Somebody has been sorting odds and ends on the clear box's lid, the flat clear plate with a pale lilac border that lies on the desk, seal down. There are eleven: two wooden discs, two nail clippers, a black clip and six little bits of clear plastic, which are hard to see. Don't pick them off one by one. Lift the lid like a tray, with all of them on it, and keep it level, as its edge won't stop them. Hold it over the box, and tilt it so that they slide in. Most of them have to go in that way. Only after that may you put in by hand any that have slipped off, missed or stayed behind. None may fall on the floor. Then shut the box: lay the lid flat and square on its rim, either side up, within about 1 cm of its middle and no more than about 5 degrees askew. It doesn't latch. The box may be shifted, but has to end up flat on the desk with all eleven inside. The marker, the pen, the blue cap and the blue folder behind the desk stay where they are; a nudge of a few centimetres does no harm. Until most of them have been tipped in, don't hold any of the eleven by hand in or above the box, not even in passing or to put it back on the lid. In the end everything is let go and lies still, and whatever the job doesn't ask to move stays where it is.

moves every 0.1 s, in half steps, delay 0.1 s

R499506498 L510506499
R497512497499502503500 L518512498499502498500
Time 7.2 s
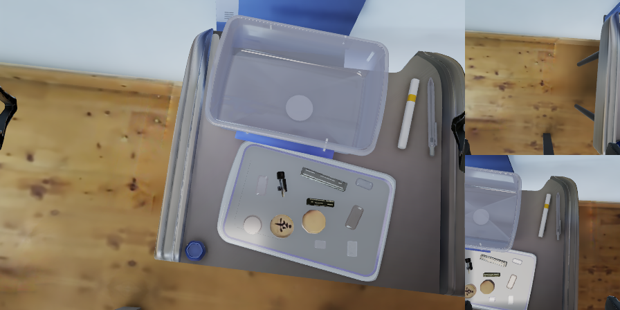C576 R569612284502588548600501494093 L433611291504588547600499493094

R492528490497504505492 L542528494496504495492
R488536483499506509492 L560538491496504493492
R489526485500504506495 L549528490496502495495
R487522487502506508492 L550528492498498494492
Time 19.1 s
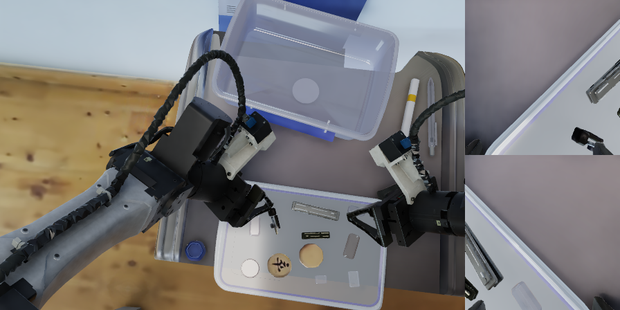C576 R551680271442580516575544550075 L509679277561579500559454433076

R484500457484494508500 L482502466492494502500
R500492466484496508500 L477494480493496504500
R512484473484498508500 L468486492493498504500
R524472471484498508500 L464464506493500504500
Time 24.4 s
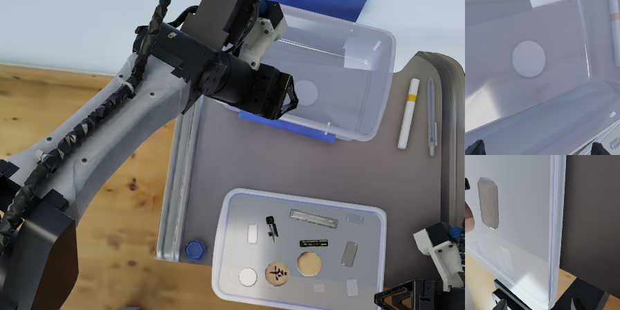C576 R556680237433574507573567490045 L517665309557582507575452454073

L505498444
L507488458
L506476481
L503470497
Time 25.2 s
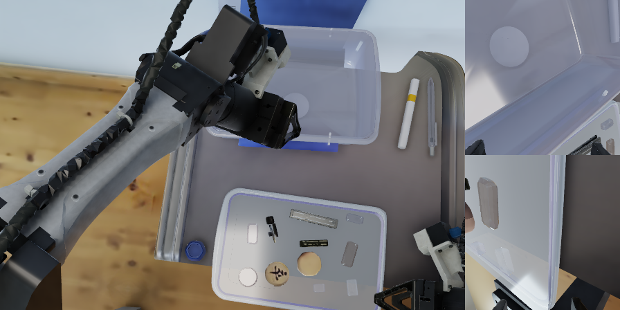C576 R556680237433574507573567490045 L518660301556583506576452456072

L469458458498496494494
L464482436496494493500
L465502433494494494500
L474512439495492491500
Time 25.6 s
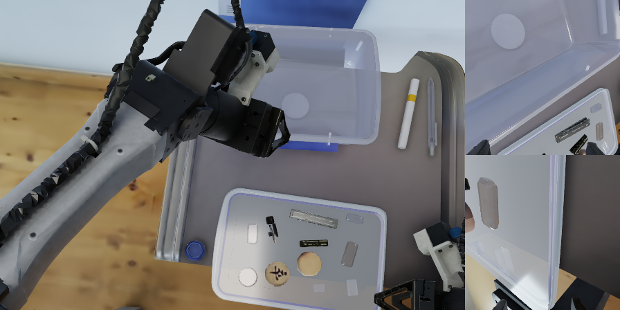C576 R556680237433574507573567490045 L511657292555583505577451459066

L484512444499492490500
L483516440498490488500
L483516440498490488492
L485516442500490487492
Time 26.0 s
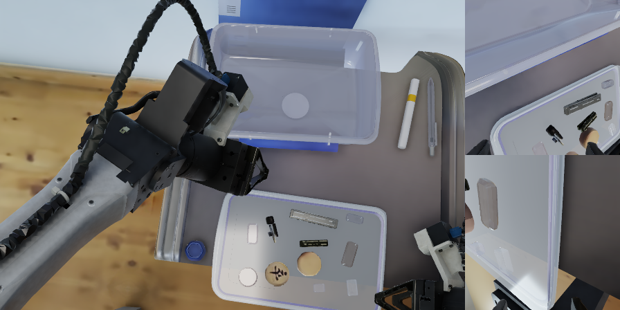C576 R556680237433574507574567490045 L504663281556583505579449466063

L485518442500488487495
L495506466503492489500
L495508466501490489495
L493512465501490489495
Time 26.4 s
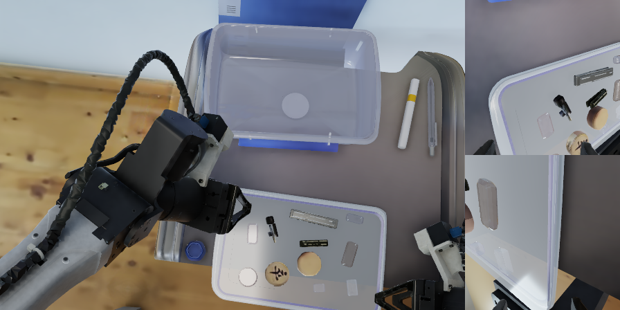C576 R556680238433574507574567490045 L501667271558581506579446470057

L484524444499488490500
L483524436496484489494
L491520440498480486495
L496516449498480486500
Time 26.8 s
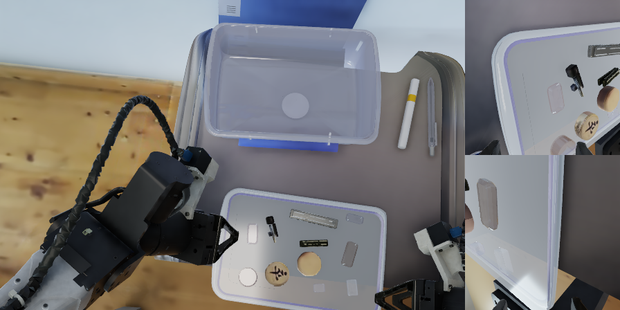C576 R556680238433574507574567490045 L496673258560580506579443477050

L499514458498480488495
L503510470499480490495
L503508478499480490500
L506502485499482490500
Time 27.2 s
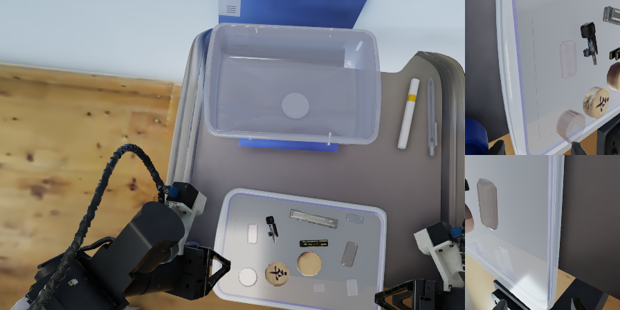C576 R556680238433574507574567490045 L495676249562578508578439483046

L505500490499484492500
L506498494500488494500
L505498496500490494500
L505500496500490494500
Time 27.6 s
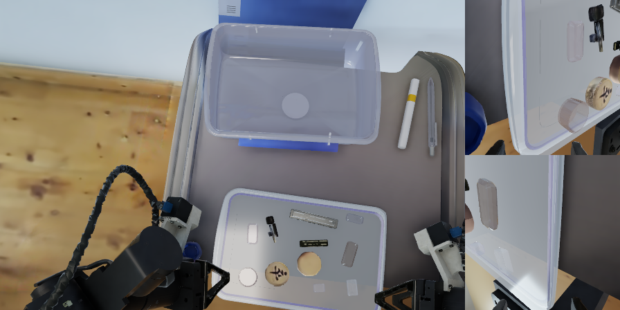C576 R556680238433574507574567490045 L494677246564576510577437489046

L504502494501490496500
L504500492501492496500
L504498499503492495500
L506496504503494495500
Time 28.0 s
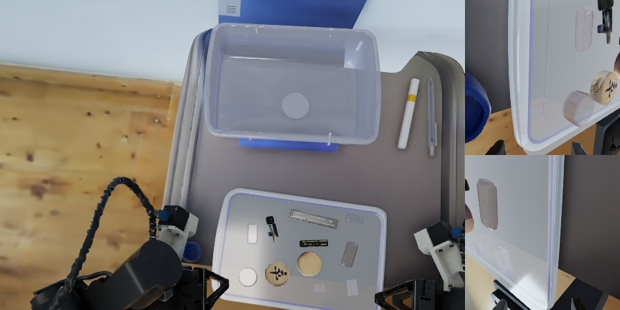C576 R556680238433574507574567490045 L494679244564576511577436492046

L506494506503496497500
L507494508
L507494508
L507494508
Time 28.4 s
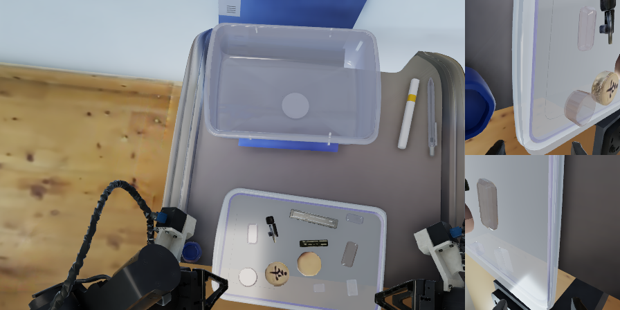C576 R556680238433574507574567490045 L494679244564576512577436493046

L506492506
L506494504
L503494503
L503496501
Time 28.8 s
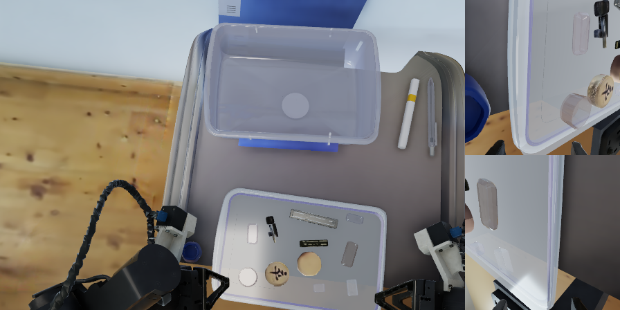C576 R556680238433574507574567490045 L495678244565575513576435492046

L503496501
hold
hold
L503496501
L503496501
L503496501
L503496501
L503496501
L503496501
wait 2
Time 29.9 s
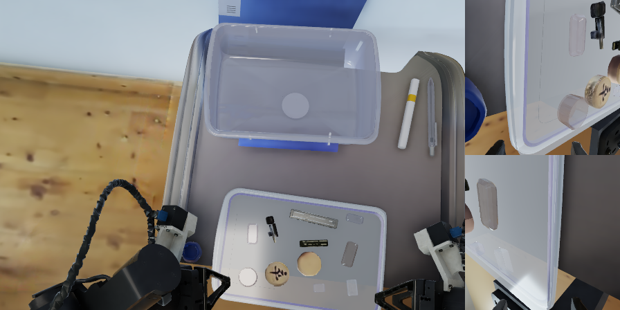C576 R556680238433574507574567490045 L495678245565575513576435492046

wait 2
R498504501 L501504497
R498506501 L503510497
R494514500500502500500 L508518498500502500500
R490518501500504500500 L509526497
R483524499 L511532496500502500500
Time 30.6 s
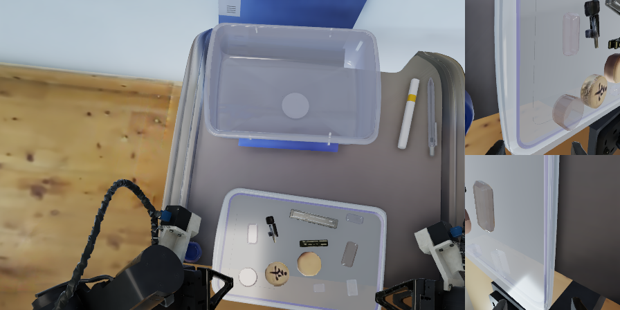C576 R557681238434575508574566490045 L497678245566574512575435491046

R479524501 L511534494
R479522501 L504538494
R482520502 L497540491497498505500
R485514501 L497524497
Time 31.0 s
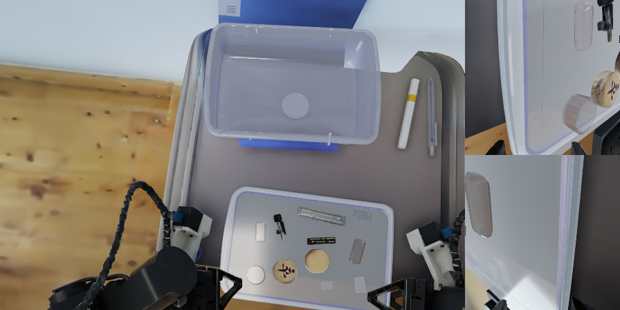C576 R554684238434575508574566490045 L499683244565575510576436490046

R487510500 L497512499
R492506501501502502492 L494512500500496500492
R492506501501502502492 L489516497499498503492
R492504501501502502495 L487520494497498503495
